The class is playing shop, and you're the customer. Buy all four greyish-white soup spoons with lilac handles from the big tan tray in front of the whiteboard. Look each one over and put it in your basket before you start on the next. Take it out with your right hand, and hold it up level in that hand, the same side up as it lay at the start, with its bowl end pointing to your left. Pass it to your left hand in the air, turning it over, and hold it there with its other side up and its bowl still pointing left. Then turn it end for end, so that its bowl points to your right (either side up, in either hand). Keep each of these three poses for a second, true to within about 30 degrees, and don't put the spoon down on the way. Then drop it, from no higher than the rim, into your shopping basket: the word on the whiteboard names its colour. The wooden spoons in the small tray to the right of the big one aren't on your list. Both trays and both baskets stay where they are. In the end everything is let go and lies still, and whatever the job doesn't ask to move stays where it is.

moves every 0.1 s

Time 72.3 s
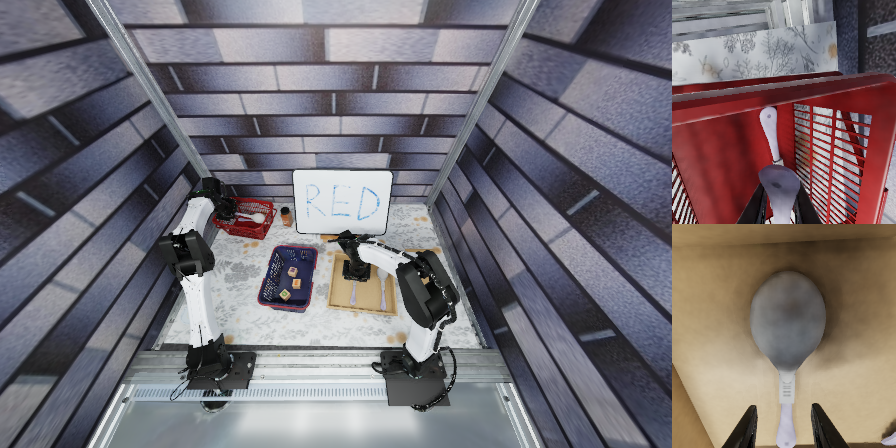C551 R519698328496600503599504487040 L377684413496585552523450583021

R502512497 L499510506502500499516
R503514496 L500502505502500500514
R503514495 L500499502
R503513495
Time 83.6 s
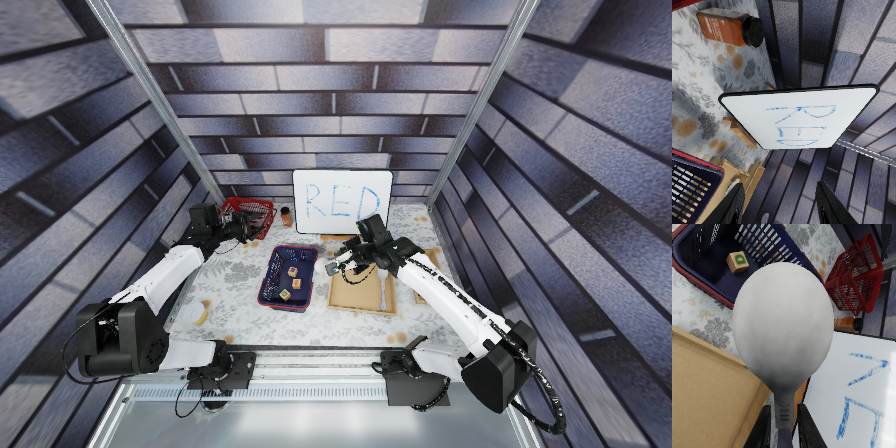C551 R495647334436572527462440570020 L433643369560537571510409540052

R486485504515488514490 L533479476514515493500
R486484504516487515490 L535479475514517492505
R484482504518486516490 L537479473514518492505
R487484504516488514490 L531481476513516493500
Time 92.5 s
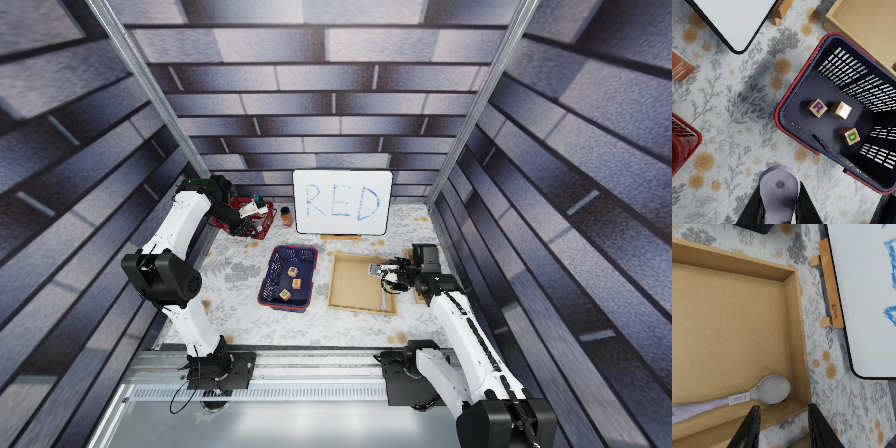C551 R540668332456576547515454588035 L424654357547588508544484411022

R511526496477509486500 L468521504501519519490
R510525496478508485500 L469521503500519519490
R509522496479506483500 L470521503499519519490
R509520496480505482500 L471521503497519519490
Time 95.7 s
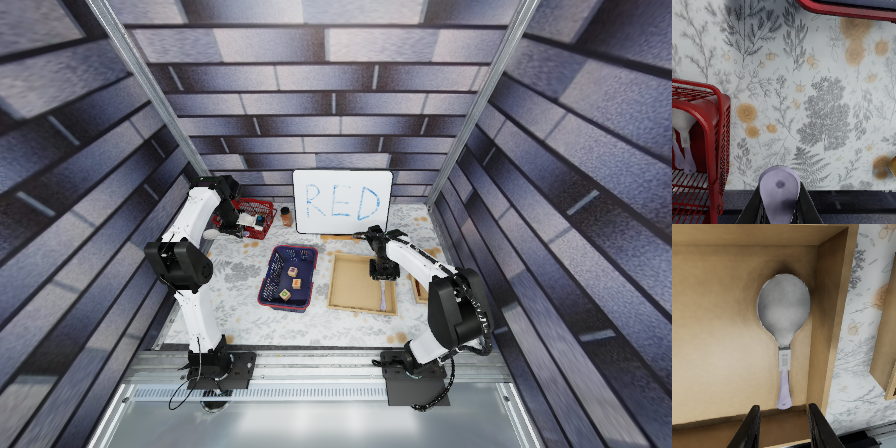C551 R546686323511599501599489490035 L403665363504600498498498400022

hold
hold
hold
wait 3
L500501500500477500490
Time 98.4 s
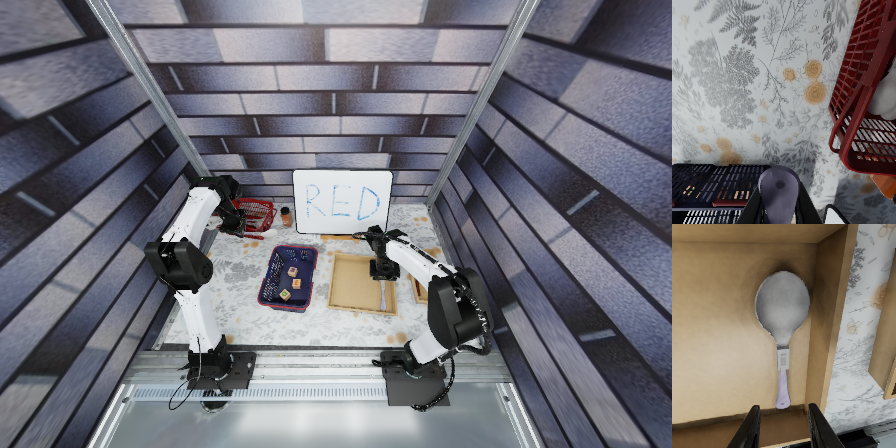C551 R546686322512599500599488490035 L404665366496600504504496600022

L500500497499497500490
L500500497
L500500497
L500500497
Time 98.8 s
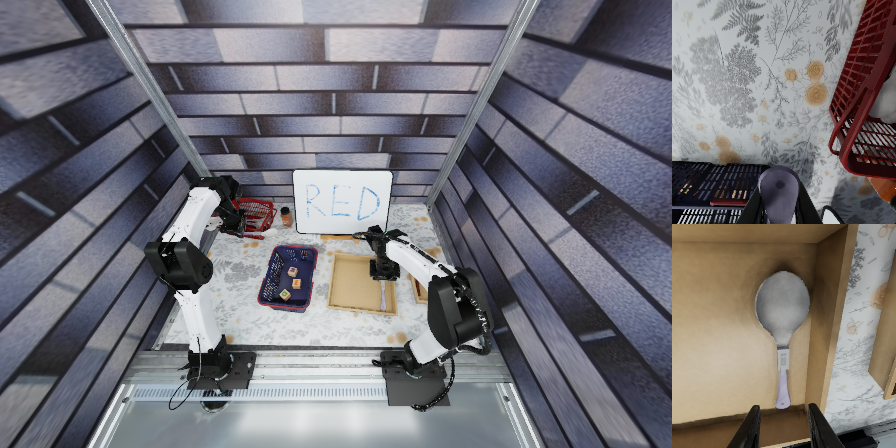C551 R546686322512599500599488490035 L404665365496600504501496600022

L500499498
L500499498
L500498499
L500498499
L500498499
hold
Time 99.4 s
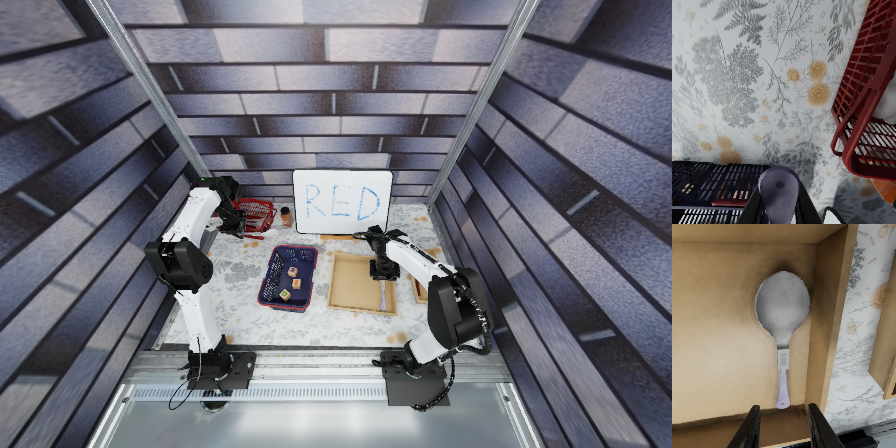C551 R546686322512599500599488490035 L404666365496600503501497600022

hold
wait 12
L492499513504500500490
L484498526507501501490
L485499526506501501490
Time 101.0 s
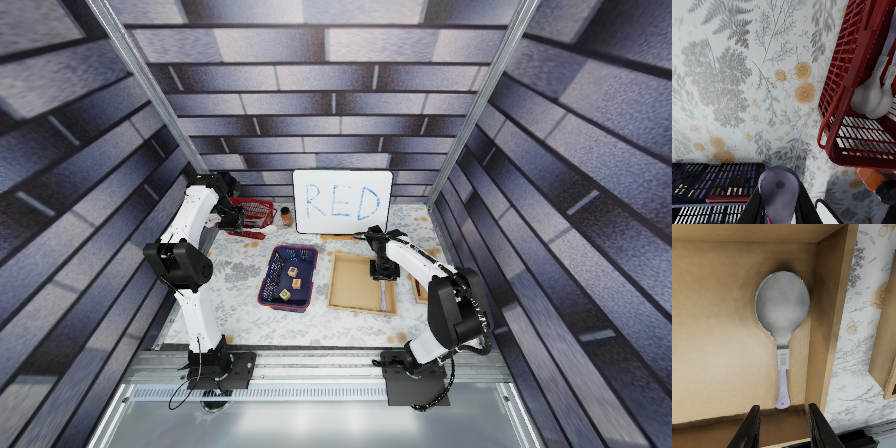C551 R546686322512599500599488490035 L403661369496599511503489599022

L479508530507501501490
L477515531507501502490
L475515537510501503490
L474511545515501503490
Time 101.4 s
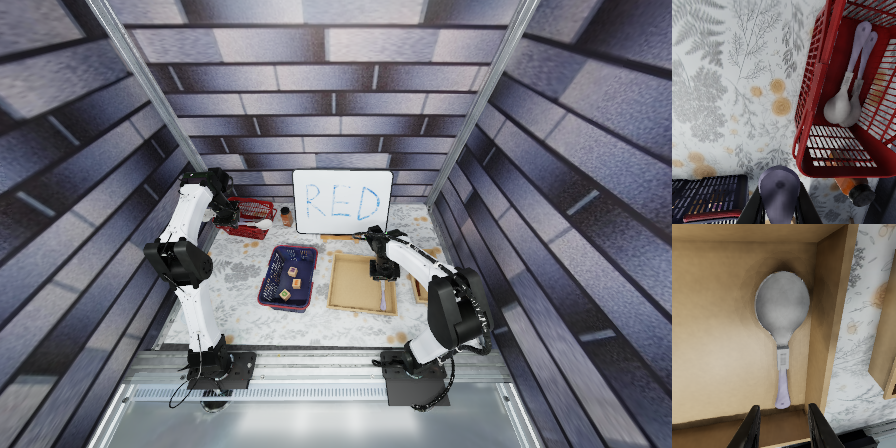C551 R546686322512599500599488490035 L396661377494598519503482598022

L473509550517502504490
L472509551518502505490
L471510553518502505490
L471511554519502505490
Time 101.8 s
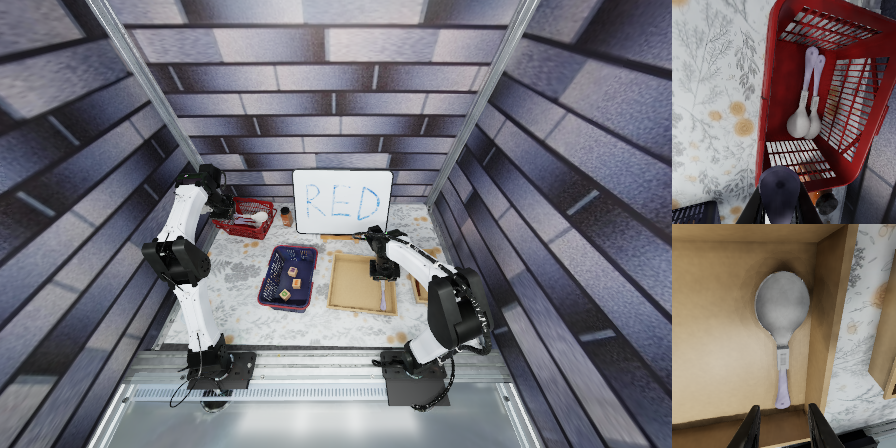C551 R546686322512599500599488490035 L389660389492593535506466594022

L470512556519502506490
L478511544515502505490
L479517544513503505490
L478521545513503505490
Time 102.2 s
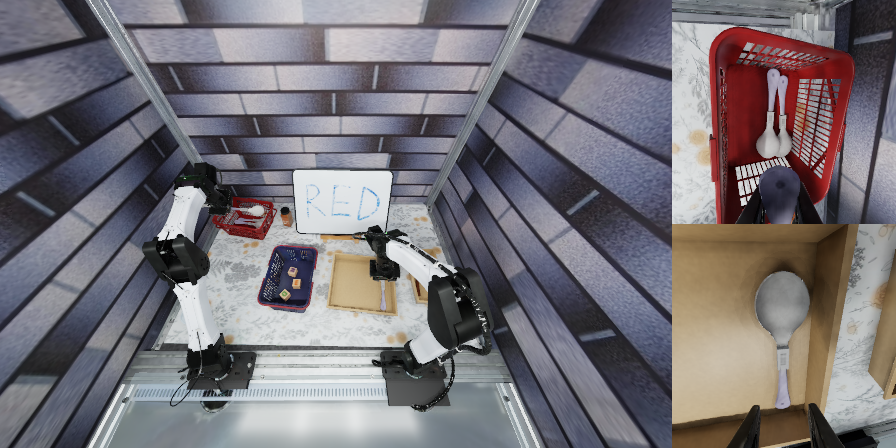C551 R546686322512599500599488490035 L383660400488587548510453588022

L473526550514504505490
L477523540511502504490
L482530532507502502490
L488534527505502501490
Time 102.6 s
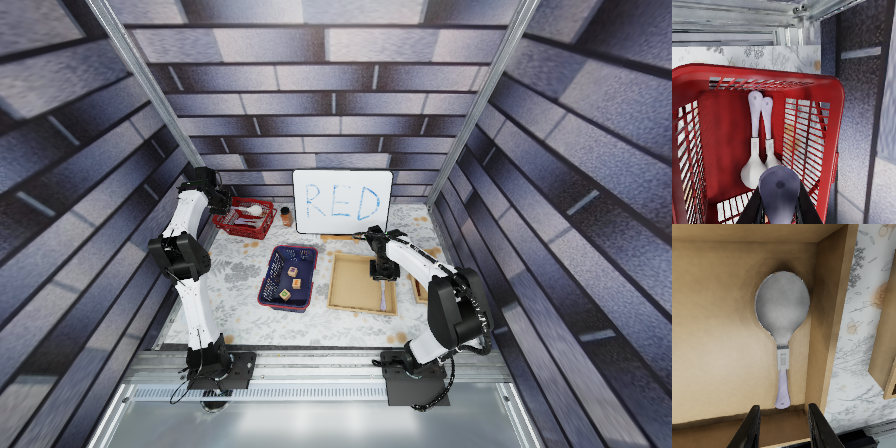C551 R546686322512599500599488490035 L377667408487584553513448585022

L491544527502503501490
L492552521499502500490
L493554516497501499490
R501512499500500500495 L494541512
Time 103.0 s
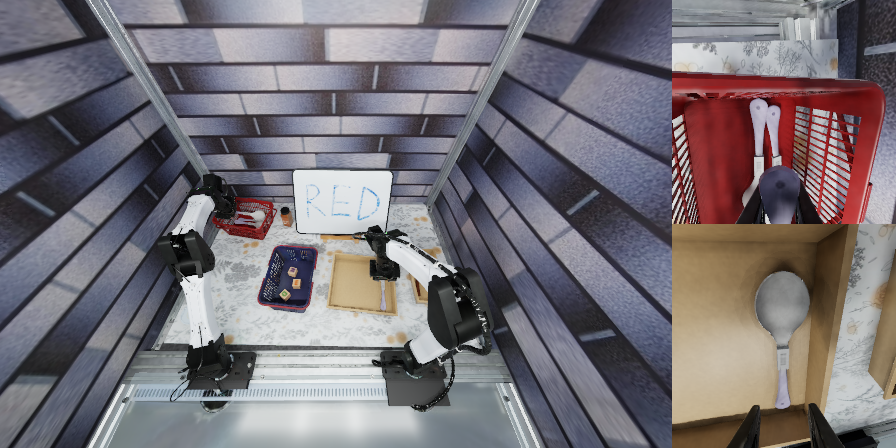C551 R546687322512599500599488490034 L377680411488586550514452586022

R503522499500499501495 L494528511501500500490
R503522499 L495520510
R502520503 L495518509
R500517507503500502500 L495519508
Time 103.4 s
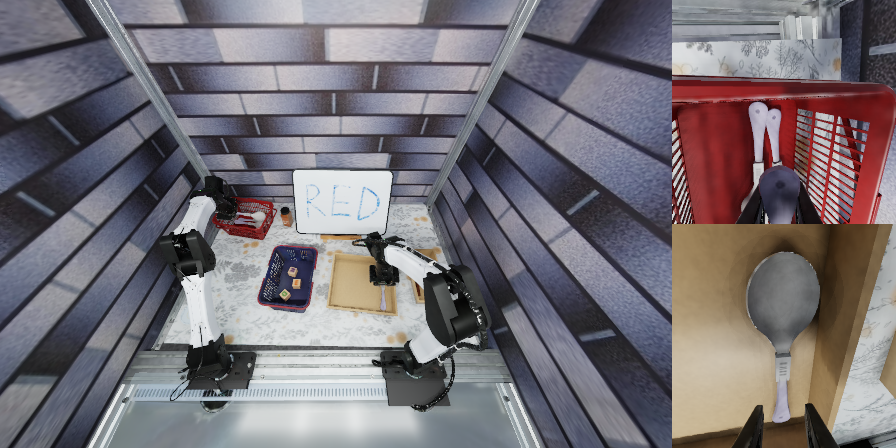C551 R547694320512599498599488492031 L376681412488585551514451586022

R501517506503500502500 L495518507
R502516505502500502500 L495518507
R501510506502500502500 L495518507
R501507506502500502500 L496517505500500499516
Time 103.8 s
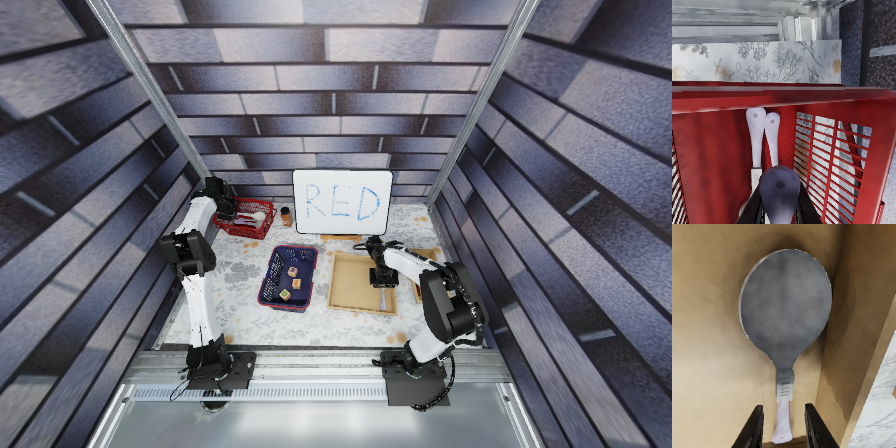C551 R547698320512599499599488492031 L376683413488585551514451586022

R500507505 L498513503500500499516
R501509503 L499506502500500499514
R502509503
R502508503
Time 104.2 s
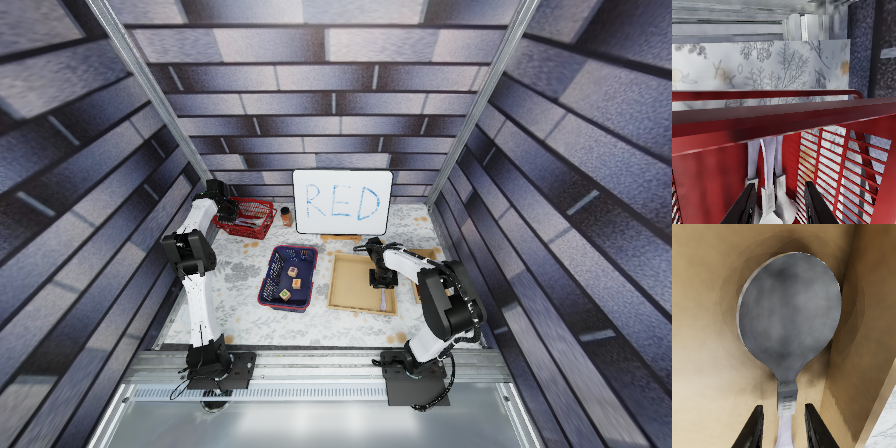C551 R548701321512599500599488492031 L375686413488585551514451586036

R501507503
R501505503 L501498500
R500503503 L500497500
R500501503 L500497500
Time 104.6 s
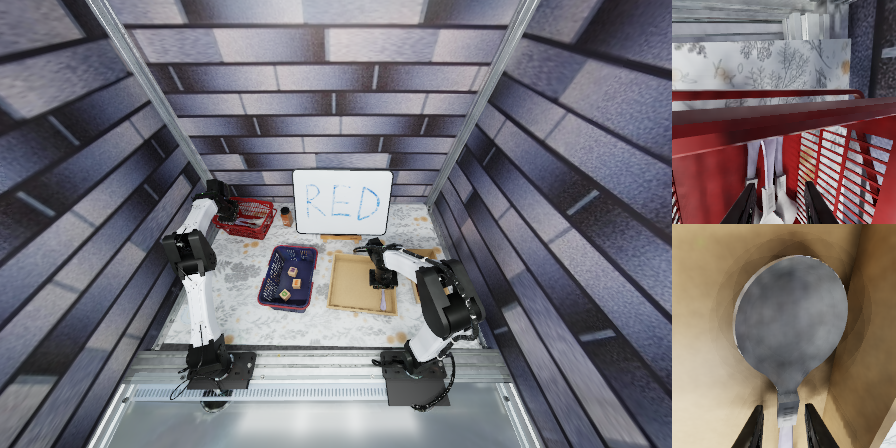C551 R548702321512599500599489492031 L375686413488585551514451586036

R501500502 L500498500
L500498500
hold
hold
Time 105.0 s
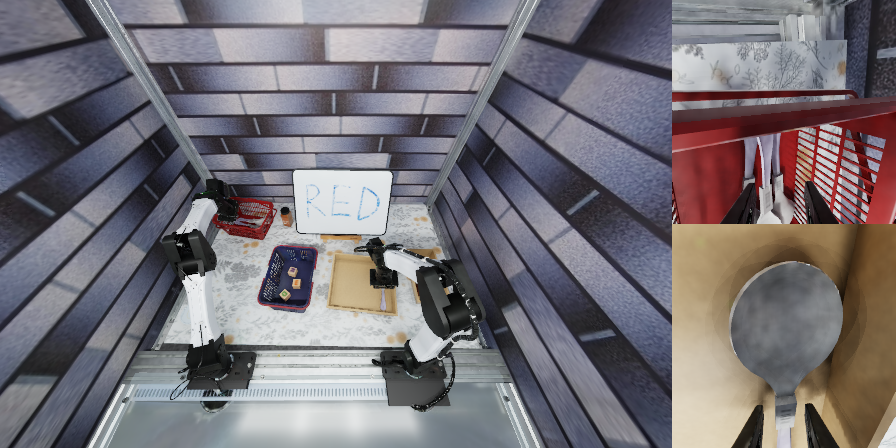C551 R548702321511599500599489492031 L375686414488585552514450585036

hold
L501502498
L501501498
L501501499
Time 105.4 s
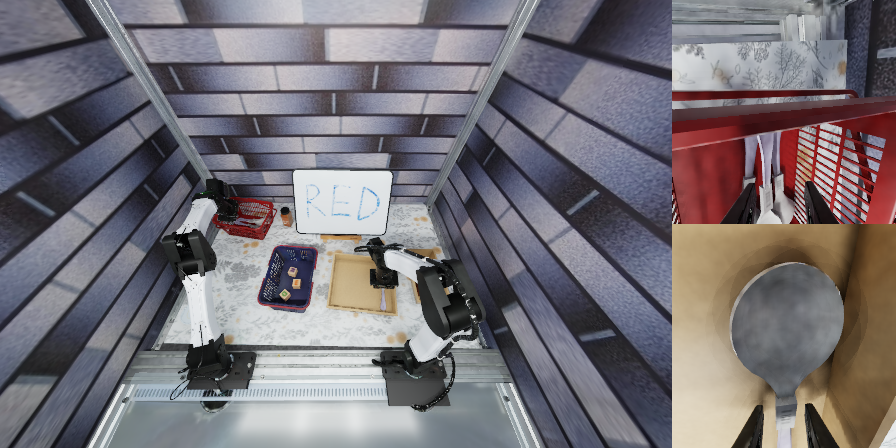C551 R548702321511599500599489492031 L375686414488585551514450586036

hold
R499500500501500500470
R500500500501500500470
R500500500500500500481
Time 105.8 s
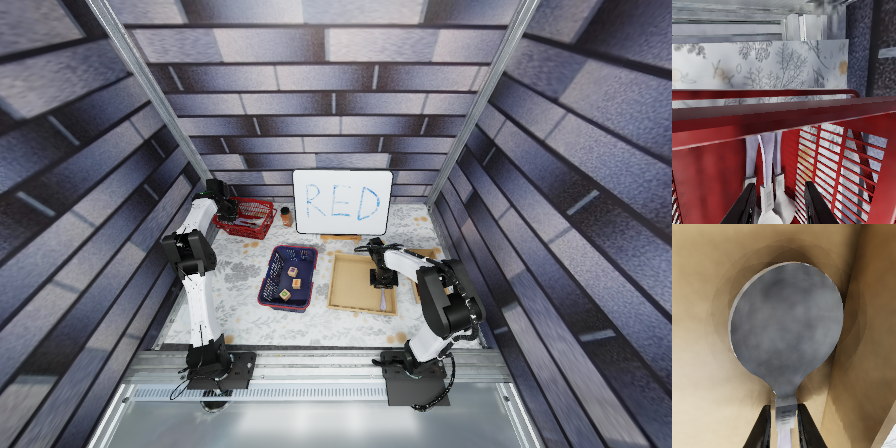C551 R548703321510599500599490492020 L375686413488585551514451586036

R500500500500500500481
R500499500500500500481
R499489502 L500491500501500501500
R498480504 L500483500503500501500
R496460507500499501490 L501468499505500501500
R494443511501497502490 L502454498507500502500
R492432511502491506490 L506441494507500502500
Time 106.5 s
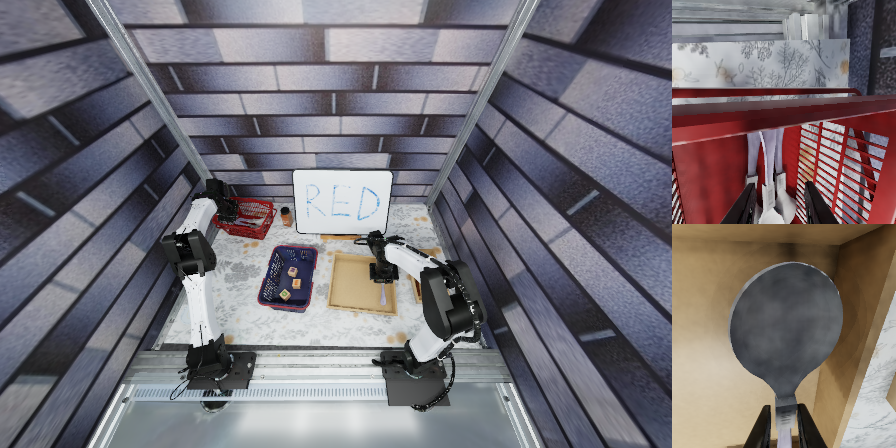C551 R547693325509600501599491494020 L375685413488586551514451586036

R491429505500486508490 L509430489508500502500
R490437497498481510490 L514429482505500501500
R489444493496479511490 L520435476502500501500
R492463490496471508490 L522451473
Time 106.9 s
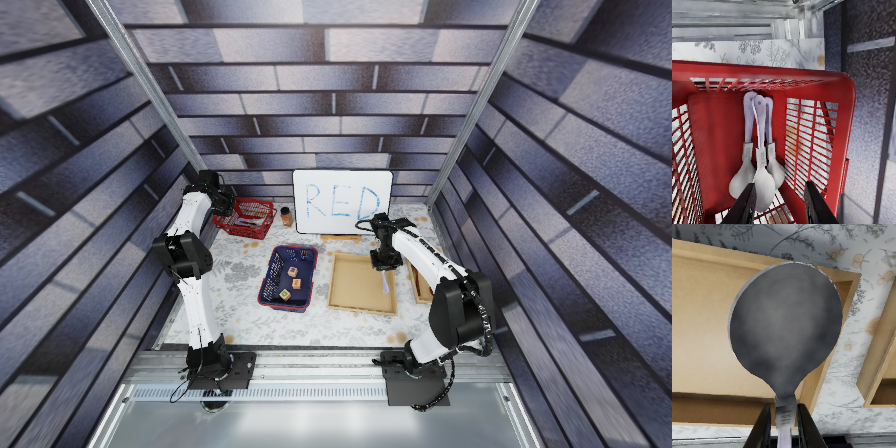C551 R544676329500600503599500510020 L379670408489584552515449585036

R495477491496466505490 L520464473499499500500
R498487492498465503490 L515473475
R498488496500468502490 L510477480500497501500
R498488500501475502490 L506480485500497501500
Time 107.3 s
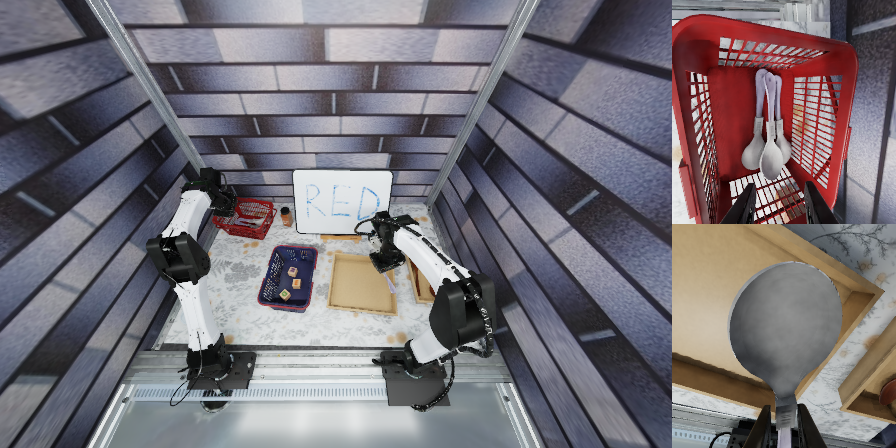C551 R544674327498600498592503540020 L384666402490586549515452587036

R498489501502476502490 L505480487502498502500
R498489501502476502490 L505480488503498502500
R498489502502475502490 L505478488503498502500
R498489502502475502490 L505474492505498502500
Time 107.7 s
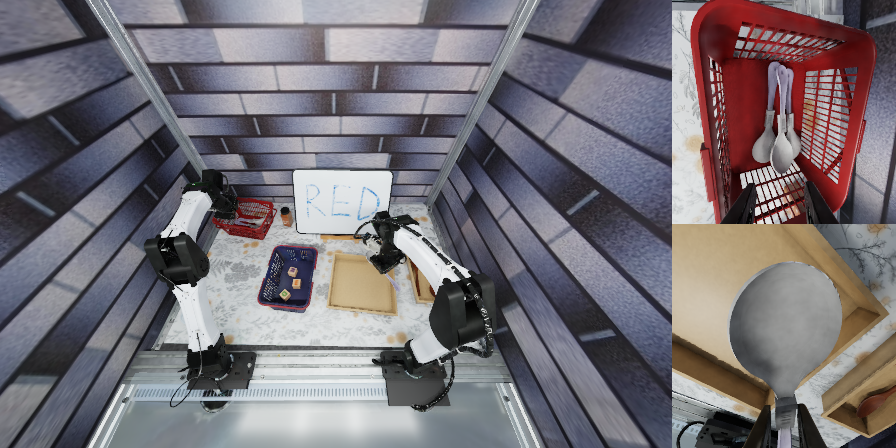C551 R544674328498600497580504560020 L386667399490588547515455588036

R498489502503474502490 L505474493506498502500
R498489502503476502490 L504477492505498502500
R498489502502463502490 L502477495506498502500
R498489502502449503490 L500477498506498502500
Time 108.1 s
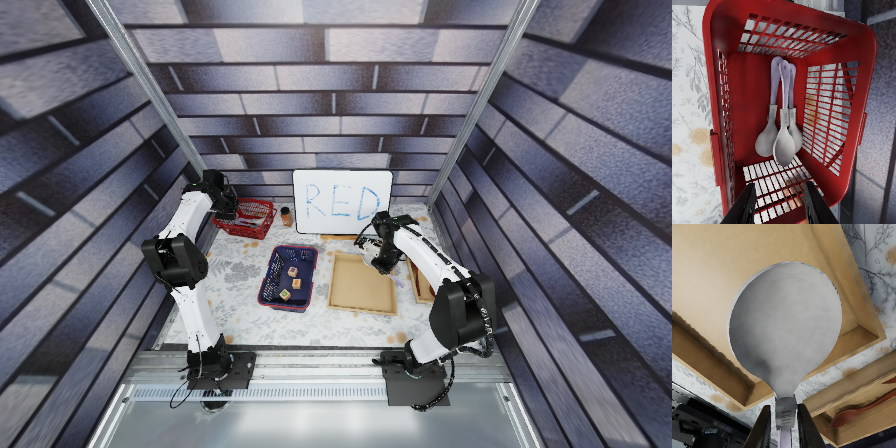C551 R544674329498600496565505576020 L388666397490588546514455588036

R498489502502438503490 L499478499506498502500
R498489502502432503490 L499479500506499502500
R498489502502449503490 L499479500506499502500
R498489502503468502490 L499479499506499502500
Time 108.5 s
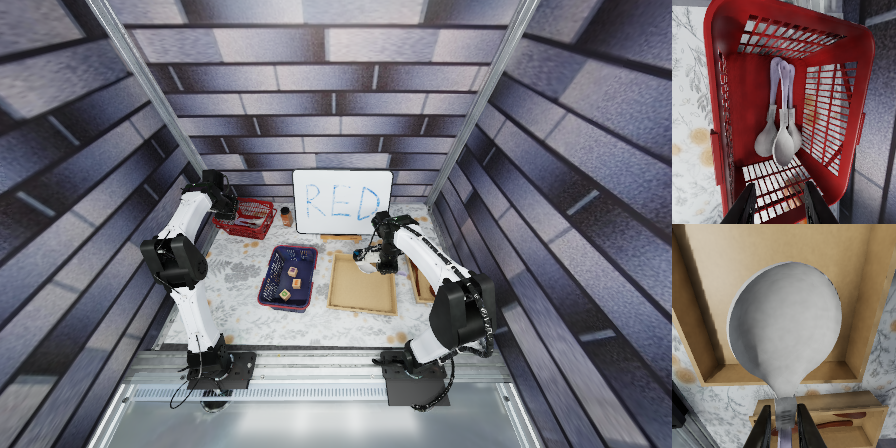C551 R543674331500600494509506599020 L388665397489587548514454588036

R498489502503483502490 L499480500505499502500
R498489502503491502490 L500486501504499501500
R498489502503495502490 L500495501
R497489502503498502490
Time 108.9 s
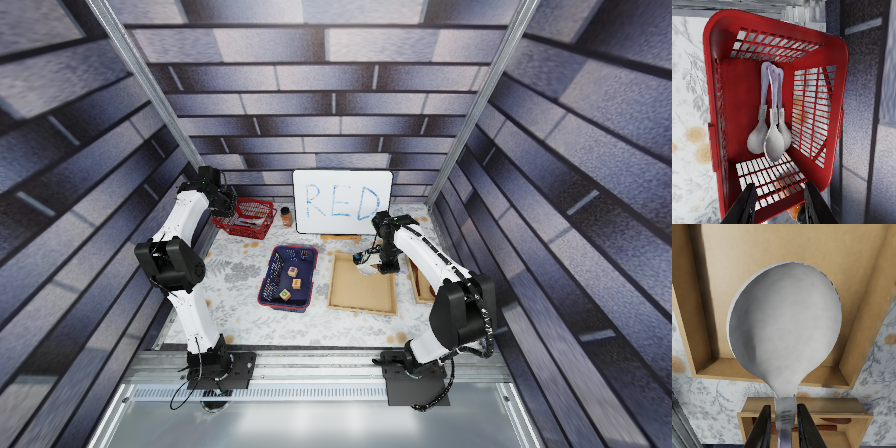C551 R542674332500600494499506600020 L388660397488585552514450585036

R498490501503499502490 L500503500
R498492500 L500504500
R499496498 L500504500
L500503500
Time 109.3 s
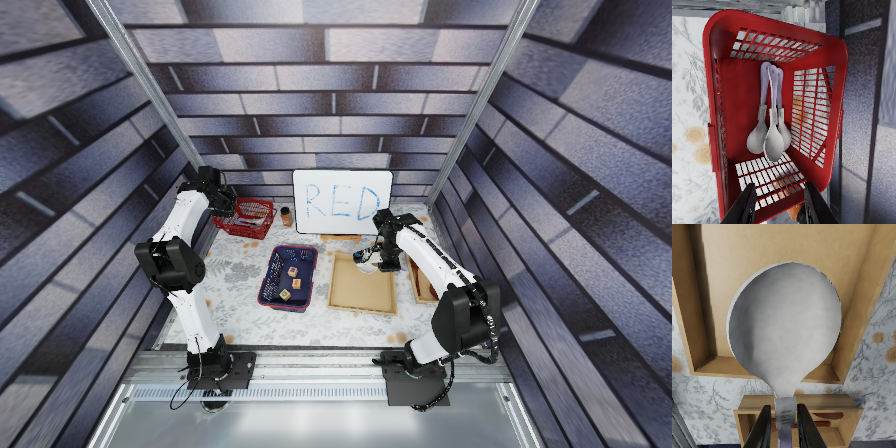C551 R542671333499600497498503600020 L388660397488585552514450585036

L500503500
L500503500
L500503500
L500503500
L500503500
L500503500
L500503500
L500503500
L500503500
L500503500
L500503500
L500503500
L500503500
L500503500
L500503500
L500502500
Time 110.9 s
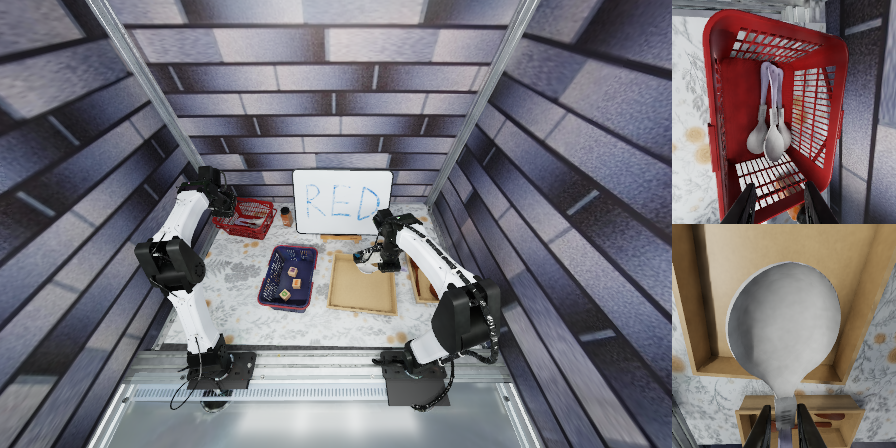C551 R542671332498600496498504600020 L388660397488585552514450586036

L500502500
hold
hold
hold
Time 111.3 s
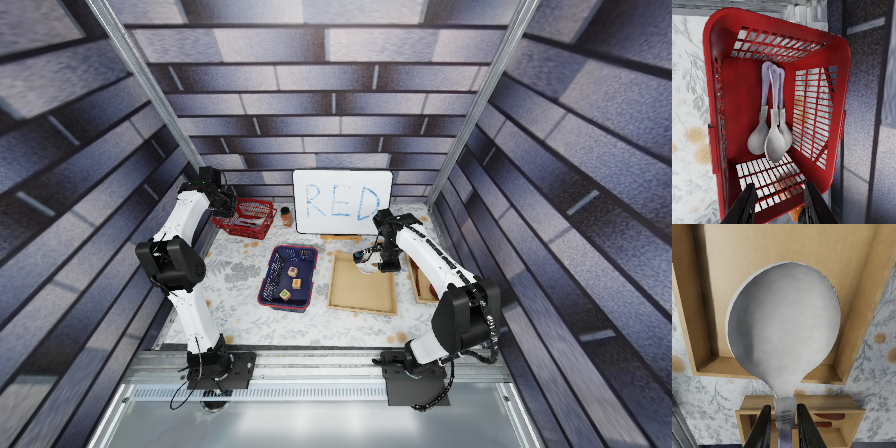C551 R542671332498600496498504600020 L388661397488585551514451586036

hold
R491493501504495505490 L504490498506501495500
R483484501509490510490 L507480496512502489500
R475477501514486514490 L516470491517505485500
R471472501518483517490 L520451491524506484500
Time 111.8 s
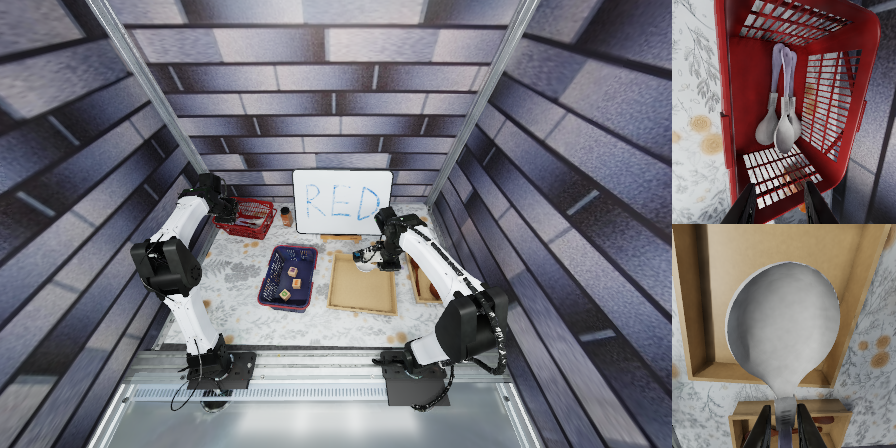C551 R539668333492600502494498600020 L390665394496586550511450586036

R468475499518481517490 L528440491529508484506
R467479500516480517490 L535441490530510484506
R474488501511484512490 L528454495524509488500
R474488503512485512490 L530461495521510489500
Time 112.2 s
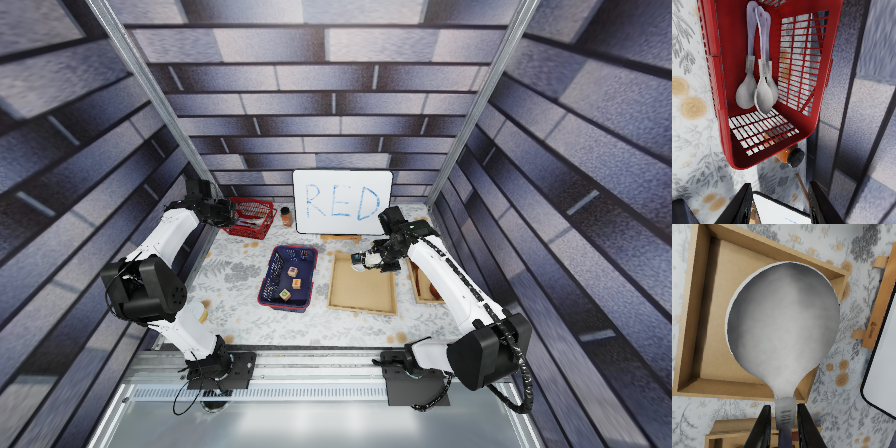C551 R530659333475596515480480596020 L399654387512573567507432573041

R473487502513485512490 L534464492521511489500
R475487500513486512490 L532468488518511490500
R474484501514485513490 L536463485519512490506
R473484502514485514490 L539459486522514490506
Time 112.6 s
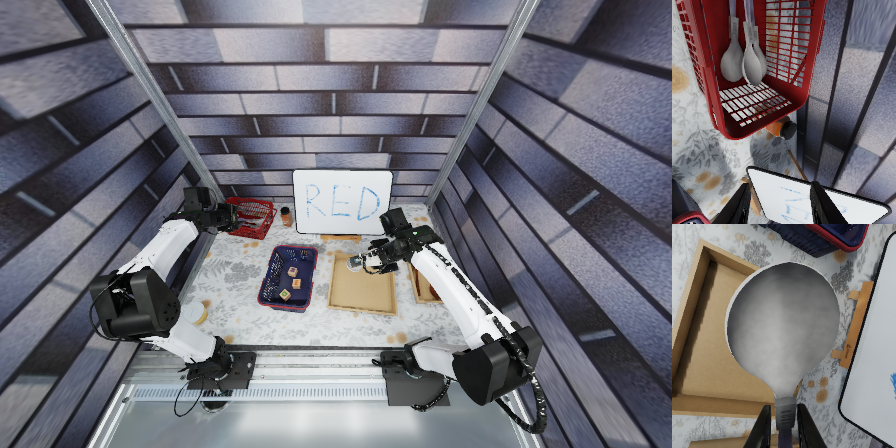C551 R524656333464591521473468591020 L407651382525564572506424565045

R474486502513486512490 L538464485520513491500
R473485502514485513490 L540465483519515491500
R472484502516484514490 L541465483519516491500
R474484502515485513490 L538468482518515491500
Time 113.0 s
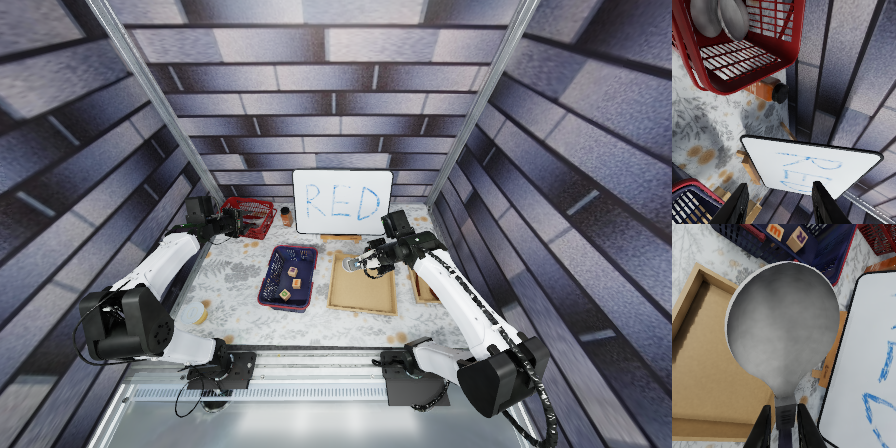C551 R518652333452584525468456584020 L418648376539554575506417556047

R472483502516485514490 L540468480518516491506
R470482503517484515490 L541468479519517491506
R473484502516485514490 L538469480518516492500
R472482502517485514490 L539469479518517491500
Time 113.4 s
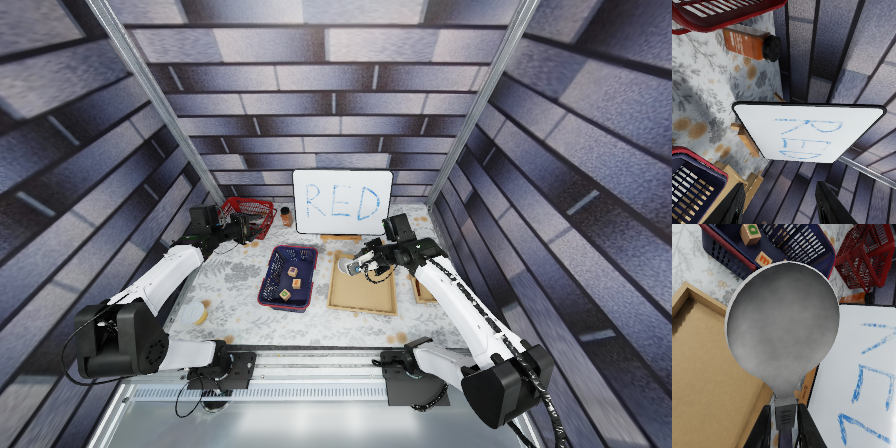C551 R512649334440575528464443574020 L430646369553543573507412548052

R470480502518484515490 L540469478518519491500
R473482501516485514490 L535471480516517492500
R472481501517484515490 L537471477517518492506
R471480500519484516490 L539470475517520491506
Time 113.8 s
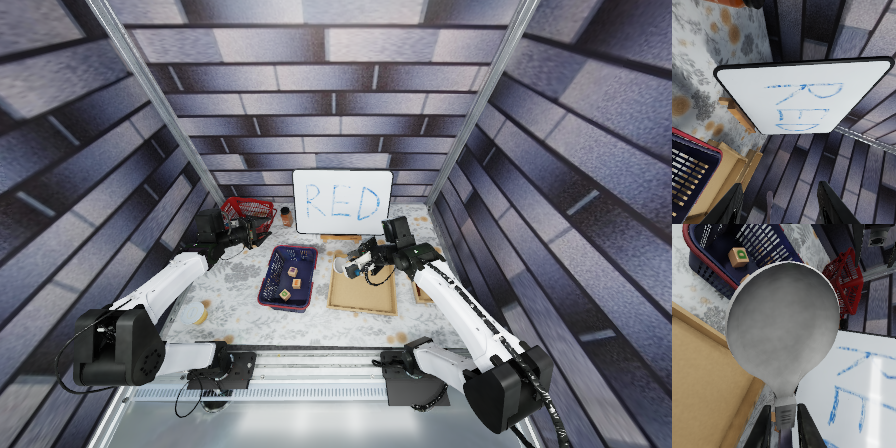C551 R505646334429564528464432563020 L440644363567534566507408540056

R474482499517486514490 L533472477516517493500
R472480499519485515490 L535472477516519492500
R470477500520483517490 L537472475517521492500
R475480499517486514490 L530474478515517493500
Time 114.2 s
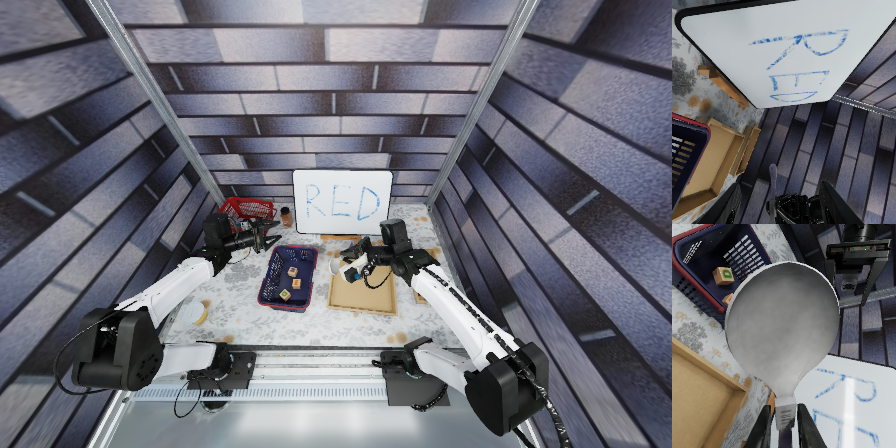C551 R498643334419552526466421551020 L451642357579524556506405531057

R474480499519485515490 L531476477516519492505
R472481499520484517490 L533478476516521492505
R468485498521481518490 L538481474516525492500
R466485498522480519490 L540484474516527491500
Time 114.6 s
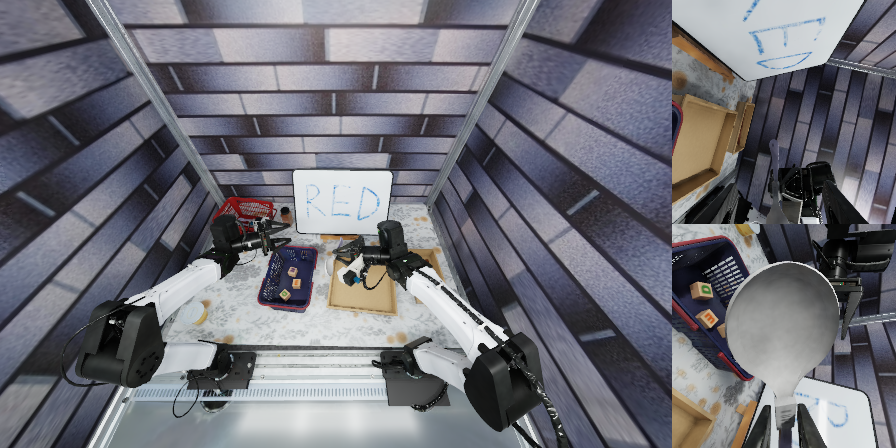C551 R491640334409537521472411535020 L461639351590514542505402522061

R466483498523480520490 L536485475516527491500
R468481496524481521490 L533484476517527491500
R471480495523482520490 L528483478517525492500
R473479494522483519490 L525480482517523493500
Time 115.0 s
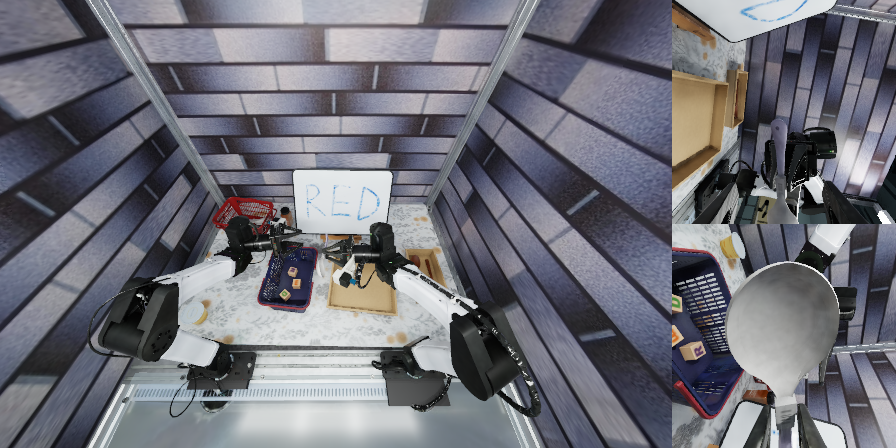C551 R482638334402519509482403516020 L472641345598505520502401515061

R478480493519486517490 L524477486517518494500
R483483492517489514490 L523475490516515494500
R490486492513492510490 L516478491513510495500
R494488493509495507490 L513482494511507496500
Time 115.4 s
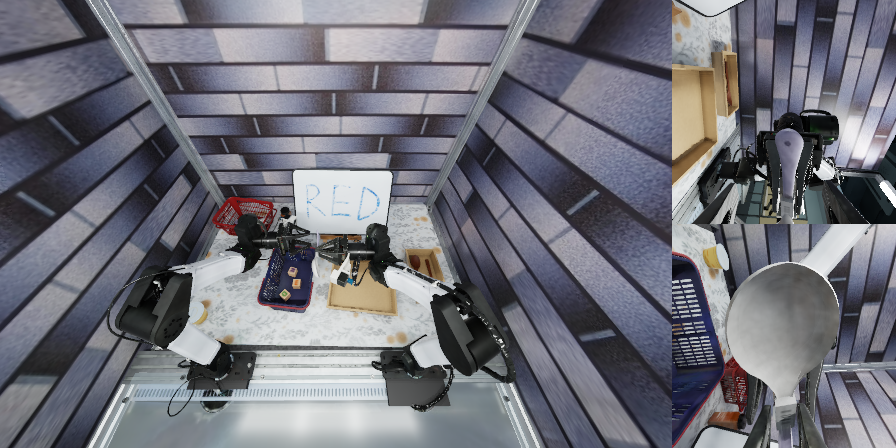C551 R477634333400508501492400503020 L478639343600501508500400507061

R496492494506497505490 L512484495509504497500
R497496495504498503490 L514484496508503497500
R497499496503499502490 L513485497507502498500
R497501496 L511486499507501498500
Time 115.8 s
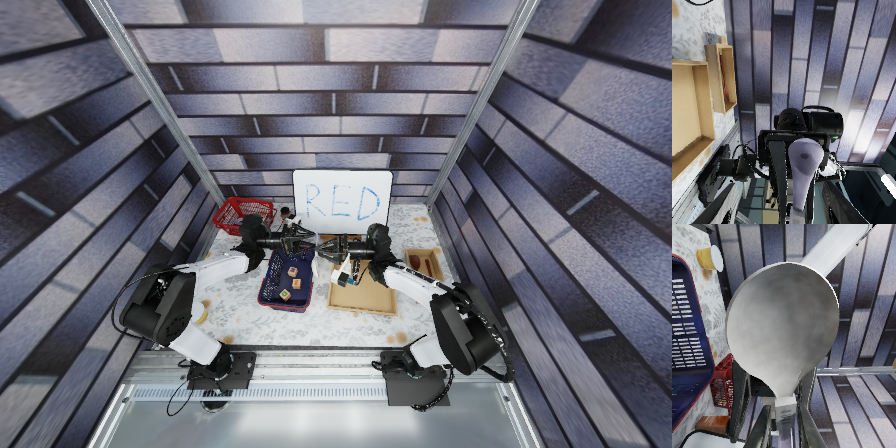C551 R477632332400505500495400499020 L482638341600500504500400505061

R497501497 L510487501507500498500
R498501498 L510488501506500498500
L511489501506500498500
L508488501506500498500
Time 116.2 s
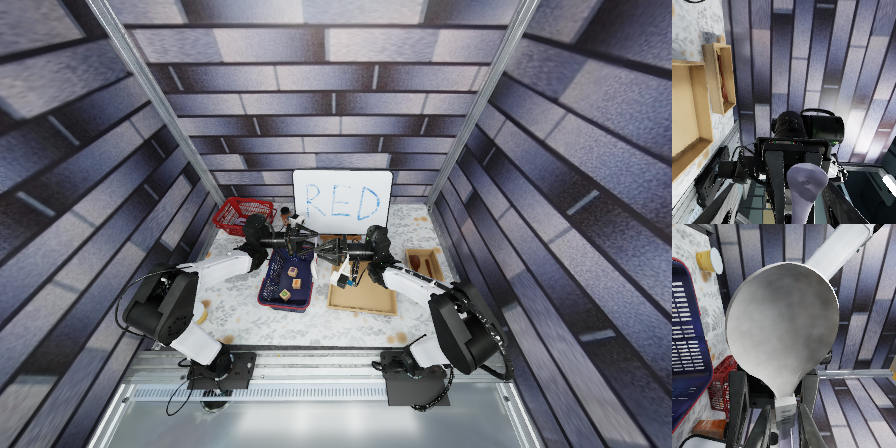C551 R477632331400504499496400498020 L484638341600500504500400505061

L504488502506500498500
L502487502506500498500
L501488501506500498500
L501488501506500498500
